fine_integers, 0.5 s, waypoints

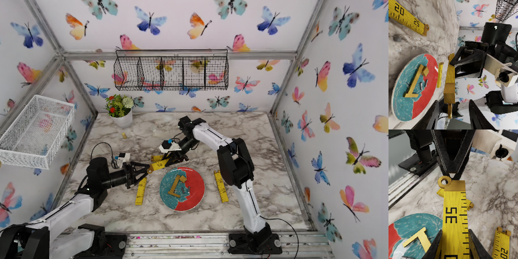R 301 59 141, -45 76 -47, 87 50 -2, 30. L 254 133 162, 44 -86 -26, 17 -21 96, 41. Camera -121 -63 884, 63 -1 -77, -1 -100 0
30093,5919,14107,-10769,-18312,-6141,3008,25408,13299,16183,17798,4864,2948,4071

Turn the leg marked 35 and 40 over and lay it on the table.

30103,5924,14108,-10772,-18313,-6155,2346,26474,12276,15260,17607,5209,3099,4013
